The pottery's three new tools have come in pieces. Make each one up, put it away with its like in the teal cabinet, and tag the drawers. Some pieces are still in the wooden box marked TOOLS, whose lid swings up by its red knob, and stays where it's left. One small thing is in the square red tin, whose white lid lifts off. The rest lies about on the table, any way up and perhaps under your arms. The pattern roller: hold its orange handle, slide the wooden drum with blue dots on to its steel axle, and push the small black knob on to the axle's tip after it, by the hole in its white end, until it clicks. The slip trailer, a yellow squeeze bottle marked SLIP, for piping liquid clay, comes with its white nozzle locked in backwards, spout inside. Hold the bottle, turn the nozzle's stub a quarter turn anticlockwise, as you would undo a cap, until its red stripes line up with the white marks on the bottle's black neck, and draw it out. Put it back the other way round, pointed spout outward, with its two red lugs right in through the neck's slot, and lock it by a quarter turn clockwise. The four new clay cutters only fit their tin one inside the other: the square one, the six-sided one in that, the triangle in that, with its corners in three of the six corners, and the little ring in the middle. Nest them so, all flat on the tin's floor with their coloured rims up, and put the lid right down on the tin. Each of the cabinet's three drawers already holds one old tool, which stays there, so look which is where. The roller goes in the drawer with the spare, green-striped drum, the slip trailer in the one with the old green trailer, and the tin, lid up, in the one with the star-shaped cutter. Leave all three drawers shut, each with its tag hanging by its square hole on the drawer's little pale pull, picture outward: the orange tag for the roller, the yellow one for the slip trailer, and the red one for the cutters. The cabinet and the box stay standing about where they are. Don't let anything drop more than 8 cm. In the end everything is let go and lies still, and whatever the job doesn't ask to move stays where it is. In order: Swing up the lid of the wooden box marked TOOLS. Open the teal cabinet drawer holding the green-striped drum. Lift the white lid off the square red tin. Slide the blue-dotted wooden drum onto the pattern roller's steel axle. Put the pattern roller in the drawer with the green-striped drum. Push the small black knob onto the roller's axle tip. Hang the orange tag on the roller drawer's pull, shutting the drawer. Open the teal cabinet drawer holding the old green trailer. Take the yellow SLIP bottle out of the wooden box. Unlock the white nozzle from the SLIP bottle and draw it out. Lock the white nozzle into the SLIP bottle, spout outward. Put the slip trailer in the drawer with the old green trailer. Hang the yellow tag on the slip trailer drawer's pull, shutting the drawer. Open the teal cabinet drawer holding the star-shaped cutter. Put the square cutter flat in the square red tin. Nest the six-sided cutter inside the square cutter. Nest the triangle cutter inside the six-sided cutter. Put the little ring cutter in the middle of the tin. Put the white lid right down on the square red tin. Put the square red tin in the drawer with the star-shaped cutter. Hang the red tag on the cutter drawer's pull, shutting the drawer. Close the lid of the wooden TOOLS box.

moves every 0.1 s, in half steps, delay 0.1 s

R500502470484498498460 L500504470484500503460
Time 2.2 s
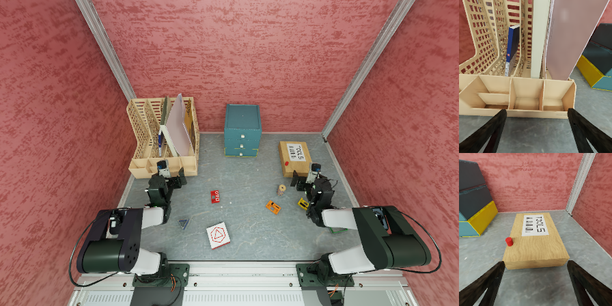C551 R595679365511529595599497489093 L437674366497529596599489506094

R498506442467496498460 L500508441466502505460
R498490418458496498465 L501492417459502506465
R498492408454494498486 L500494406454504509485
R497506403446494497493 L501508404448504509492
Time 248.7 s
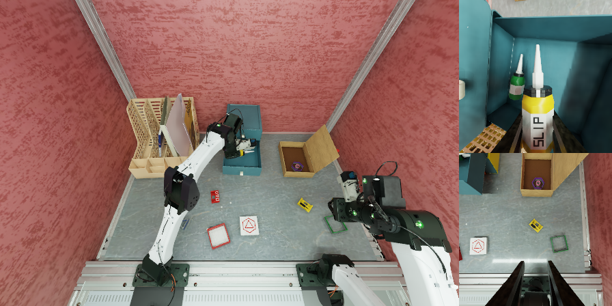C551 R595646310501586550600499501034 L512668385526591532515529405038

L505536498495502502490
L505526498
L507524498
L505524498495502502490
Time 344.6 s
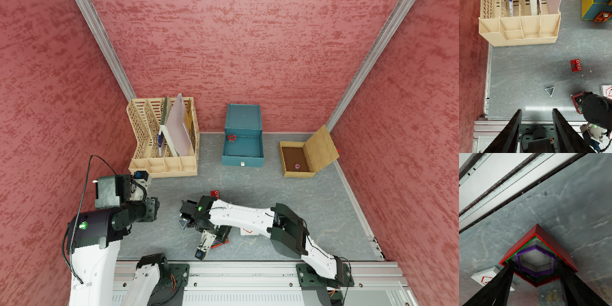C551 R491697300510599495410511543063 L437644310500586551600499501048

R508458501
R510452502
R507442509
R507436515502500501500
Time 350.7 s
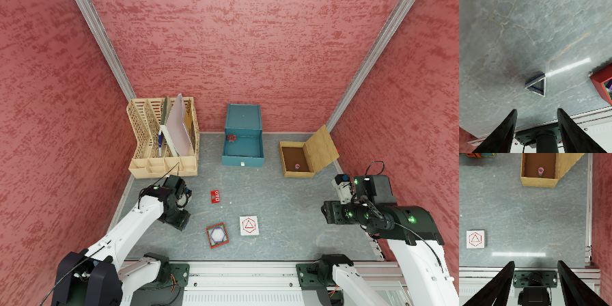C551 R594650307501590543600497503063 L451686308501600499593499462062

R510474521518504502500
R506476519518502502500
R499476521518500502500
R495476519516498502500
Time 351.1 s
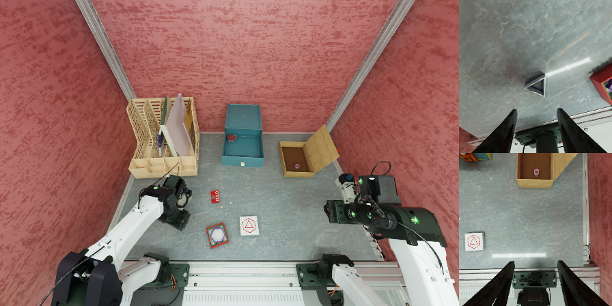C551 R596649307503590544600497500063 L451686308501600499593499462062

R494478521516498502500
R497478520516500502500
R497478520516500502500
R497480520516500502500
R498484518512500502500
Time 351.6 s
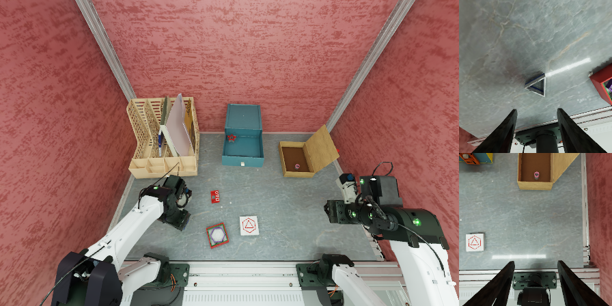C551 R595649307503589545600497500063 L451686308501600499593499462062

R500490513508500501500
R499494508
hold
hold
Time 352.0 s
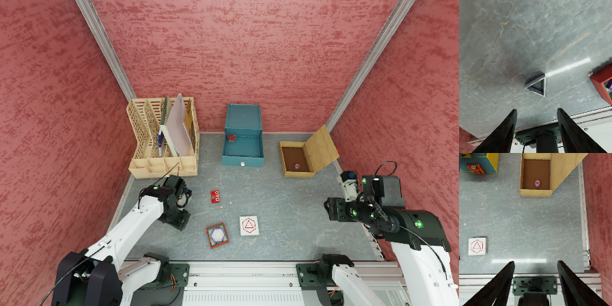C551 R595646310502586551600498500063 L451686308501600499593499462062

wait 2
L501516515504498499500
L504528525507496498500
L504532525507496498500
L501538520
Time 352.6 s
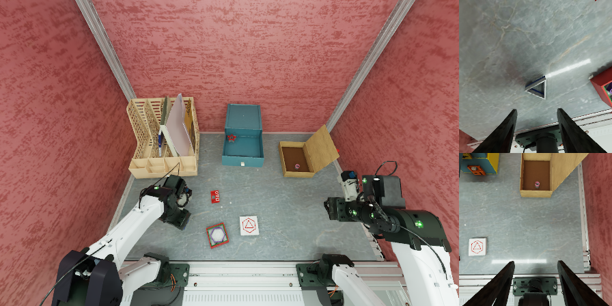C551 R595646310502586551600498500063 L452687310501600501593499462062

L501538515502496501500
L500538513
L498532510
L499528508500496500500
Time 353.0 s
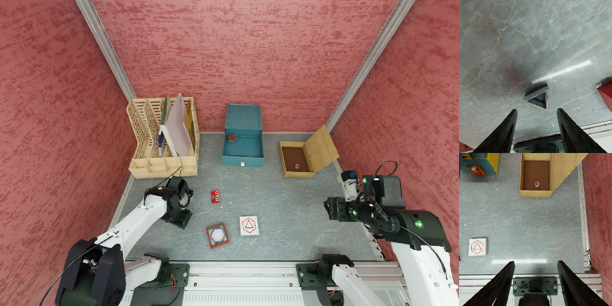C551 R595646310502586551600498500063 L452692311501600501593499463062

L498526506
L499528504
L498528499497498501500
L499526502
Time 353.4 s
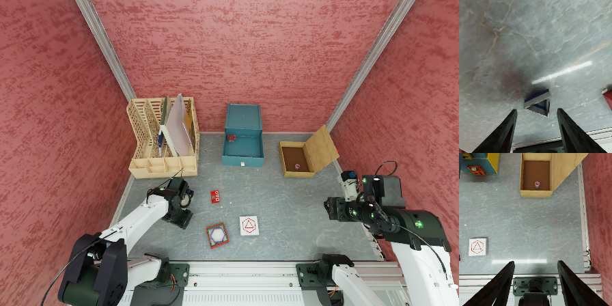C551 R595646310502586551600498500063 L452695312501600501593499463062

L499522502
L497516501
L498512499
L497510497
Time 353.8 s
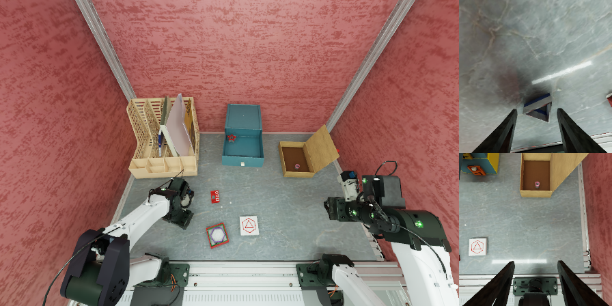C551 R595646310502586551600498500063 L452696312501600501593499464062

L497510497
L497510497
L497510497
L498506499
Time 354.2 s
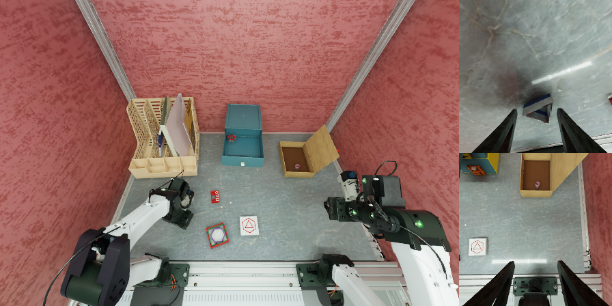C551 R595646310502586551600498500063 L452697312501600500593499464062

hold
hold
hold
hold
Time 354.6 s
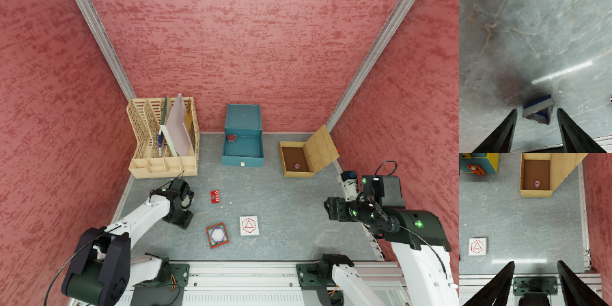C551 R595646310502586551600498500063 L452698312501600500593500464062

hold
L500500500498500499460
L500500500498500499460
L500500500498500499460
L502500501500500500460
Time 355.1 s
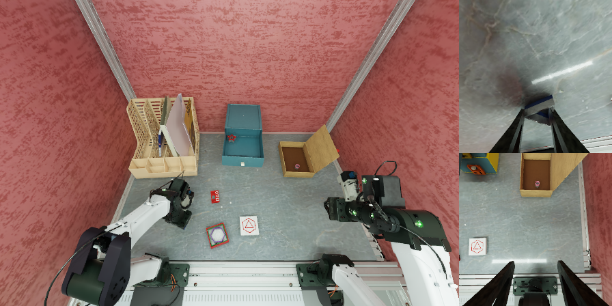C551 R595646310502586551600498500063 L452698312500600500593500464040

L502500501500500500460
L500500500498500499460
hold
hold
hold
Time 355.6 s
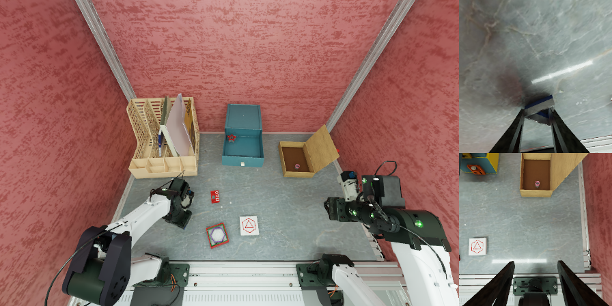C551 R595646310502586551600498500063 L452698312500600499593500464040

hold
R483496505506500513508 L503470492499500497490
R467492509513500524508 L504442482495500496490
R464490512516500527505 L506434483496498494490
R450488514521498535500 L525430496511498483490
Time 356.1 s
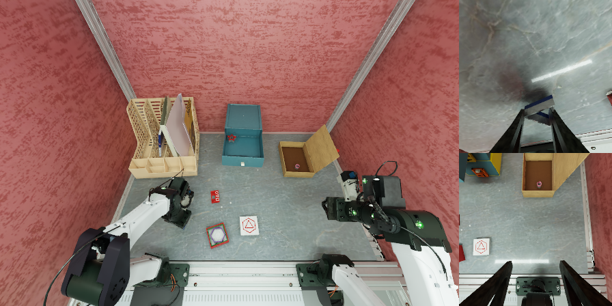C551 R593646310498585552600503500070 L452694312500600499593499464040

R439490516523496542500 L540436502520498473490
R428490516523494549500 L553436507530498464490
R424486517523492553500 L561434514537498458490
R424482517522490555500 L567438514537502456490
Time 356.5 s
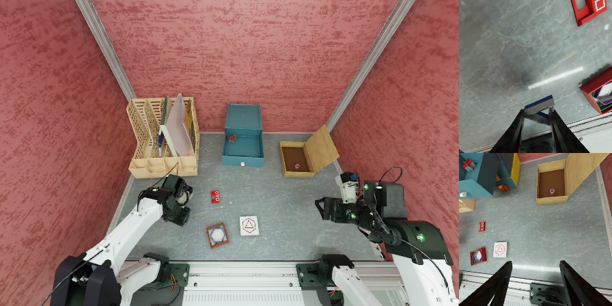C551 R585645311482578560598521502070 L456684312511599510594493465040

R424480517522488555500 L570442513536504454490
R422476516520484556500 L571446509534508453490
R422474514520482556500 L571444509535510451490
R424470515518478556500 L572438512538512450490
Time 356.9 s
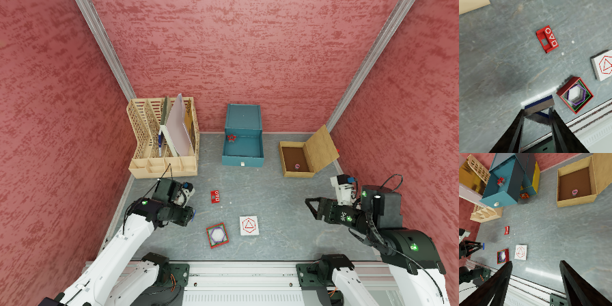C551 R576644312464568564591541508070 L462677313527593526591483463040

R423468512516476555500 L574434512538514448490
R421466512515472552500 L574430514538516448490
R423466508515470552500 L576428513540520449490
R423464506513468552500 L576424513540522449490
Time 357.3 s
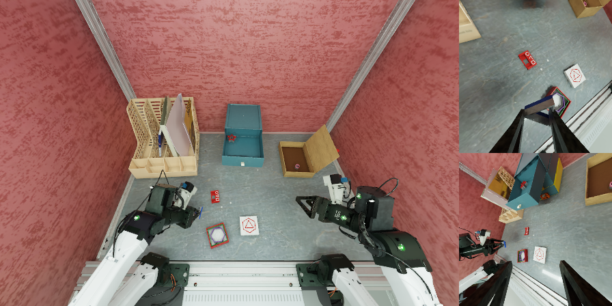C551 R564642313440552561574564519070 L472668314550577540583470454040

R426462505511468551500 L574418512542524449490
R425458502510464548500 L572414512542526449490
R427460501509462546500 L571410509546528451490
R427464501506460543500 L573406505548532451490
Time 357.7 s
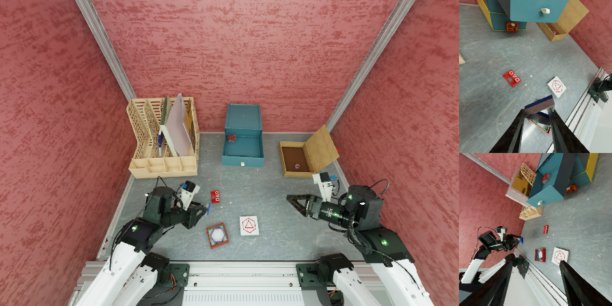C551 R553640314421535551554579529070 L480661315567558545572462442040

R429468497505458540500 L571402503548534451490
R432468494503456537500 L568398499549536452490
R434466493504454536500 L567396497549538452490
R435466491505452534500 L567398492551540455490
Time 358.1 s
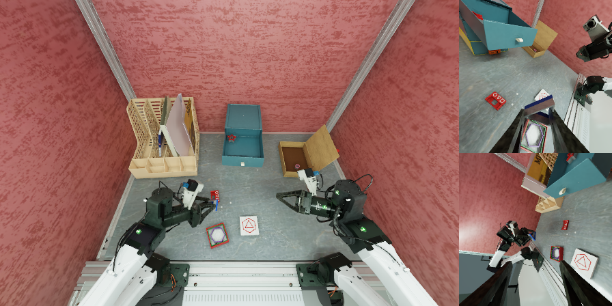C551 R542638314408522533533589533070 L488653315582536543556461427040

R435468487504450531500 L565400490552540457490
R438470484505450527500 L564406487549540460490
R440470482506450525500 L561412486548540462490
R445474486505454521500 L550422486541536468490
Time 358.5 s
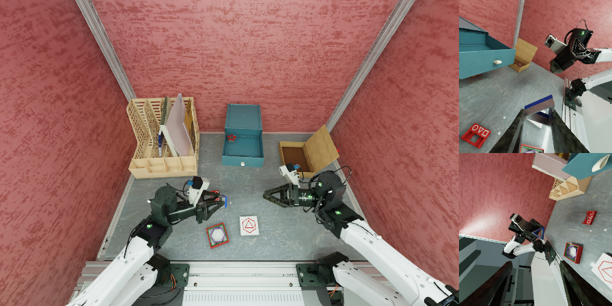C551 R530638315401511510513594531070 L498645316593517532536464414040

R451478488505460517500 L538432484537530473490
R458476493506468513500 L528438482534524478490
R466470489509478510500 L518440479530518481490
R472472490512486509500 L509452480524512486490
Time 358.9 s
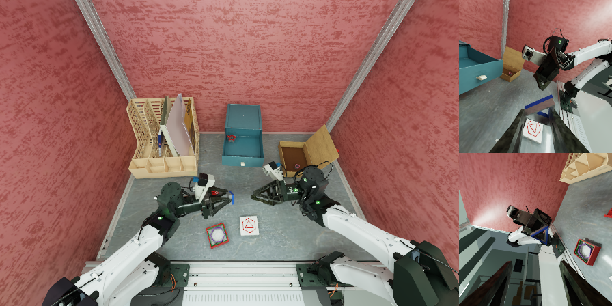C551 R522639315401505491503596526070 L503642317597506522523469408040

R478478490510490508500 L505458481519508488490
R481486493509492505500 L504466482516508491490
R484490498507494505500 L504470484514508492490
R484490498507496505500 L502472484514506492490
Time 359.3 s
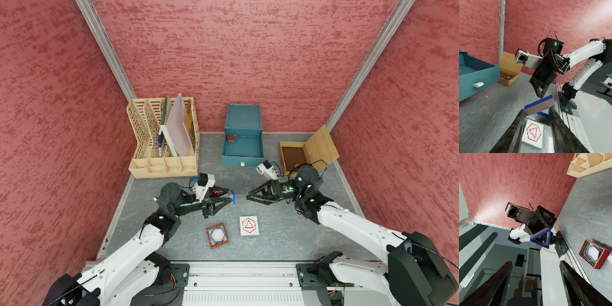C551 R518638313401504485500596527070 L504640317598503521521472406040

R484490498507498505500 L503476486511506493490
R485490499507498505500 L502482490508504496490
R490488503507500505500 L499492496
R495488507507502505500
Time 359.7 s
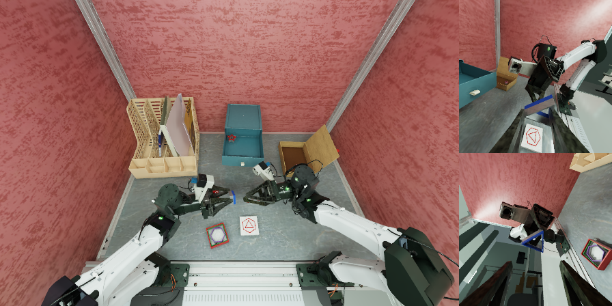C551 R516638312402504482499596526070 L504637315598499518517476404040

R498488506507502505500
R498490506509502505500
R500490506509502503500
R501490504508502503500
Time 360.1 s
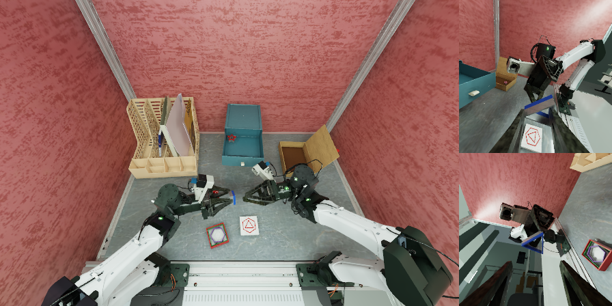C551 R515638312402503482498596526070 L504637314598499517517477404040

R501490504508502503500
R501494503506502502500
R501496503506502502500
hold
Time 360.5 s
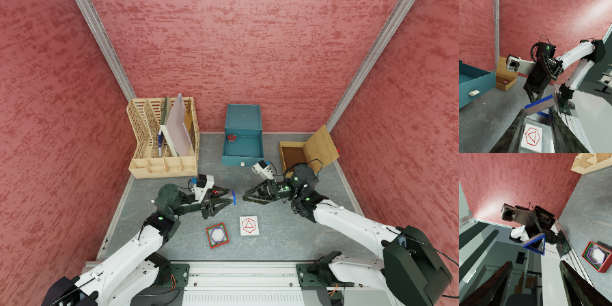C551 R515637313402503482498596528070 L504637314598499517517476404040

hold
hold
hold
hold
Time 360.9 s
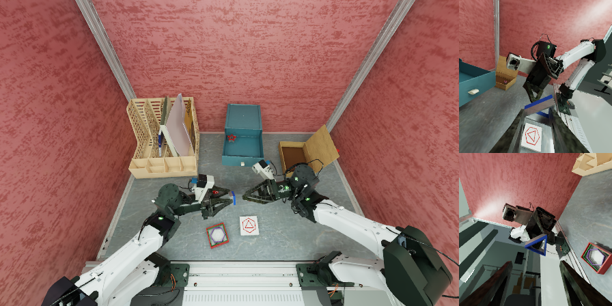C551 R515637313402503483497596529070 L504637314598500517517476404040

R485498499499500502500
R475496499
R466498500497500503500
R467500503493500502500
R471504504491500501500
